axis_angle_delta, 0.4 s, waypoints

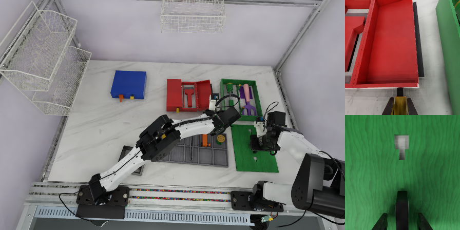R 237 -339 21, 24 0 -97, 0 -100 0, 34. L 398 -140 34, 77 3 -64, 4 -100 0, 13. Camera -110 45 853, 51 0 -86, 3 -100 2

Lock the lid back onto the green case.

right position: 0.0 0.0 0.0; gripper: 3.4
left position: 0.0 4.1 5.3; rotation: -0.85 -0.26 -0.46 1.9; gripper: 0.0
